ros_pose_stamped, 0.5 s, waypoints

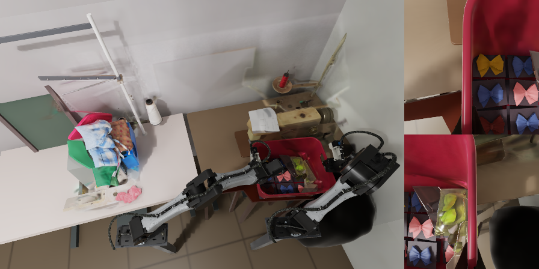R 287 -556 162, 52 16 -84, 1 -98 -18, 4. L 281 -214 153, 53 -14 -83, 2 -98 17, 4. Camera -127 42 1184, 52 0 -86, -5 -100 -3
right_pose: {position: {x: 0.2872, y: -0.5564, z: 0.1617}, orientation: {x: -0.960, y: 0.020, z: -0.267, w: 0.087}}
right_gripper: {position: 0.0041}
left_pose: {position: {x: 0.2815, y: -0.2142, z: 0.1526}, orientation: {x: 0.957, y: 0.034, z: 0.276, w: 0.081}}
left_gripper: {position: 0.0043}

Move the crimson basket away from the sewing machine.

right_pose: {position: {x: 0.2802, y: -0.5519, z: 0.1880}, orientation: {x: -0.960, y: 0.016, z: -0.265, w: 0.084}}
right_gripper: {position: 0.0000}
left_pose: {position: {x: 0.2738, y: -0.2085, z: 0.1779}, orientation: {x: 0.959, y: 0.033, z: 0.270, w: 0.077}}
left_gripper: {position: 0.0000}
